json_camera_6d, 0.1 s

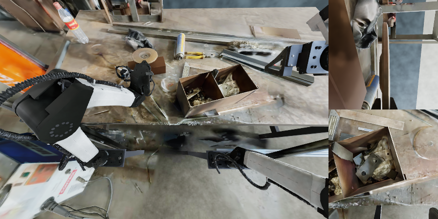R 362 -125 303, 2 -16 99, 100 0 -2, 94. L -106 -248 545, -8 -87 48, 1 -48 -87, 8. Camera 554, -2 -36 -93
{"right": {"position": [0.362, -0.125, 0.303], "rotation": [0.000, -0.987, -0.164, 1.000, 0.003, -0.018], "gripper": 0.094}, "left": {"position": [-0.106, -0.248, 0.545], "rotation": [-0.997, 0.062, -0.043, 0.007, -0.484, -0.875], "gripper": 0.008}}

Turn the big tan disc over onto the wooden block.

{"right": {"position": [0.362, -0.125, 0.303], "rotation": [0.001, -0.986, -0.164, 1.000, 0.004, -0.017], "gripper": 0.094}, "left": {"position": [-0.107, -0.243, 0.560], "rotation": [-0.997, 0.073, -0.016, -0.018, -0.446, -0.895], "gripper": 0.000}}
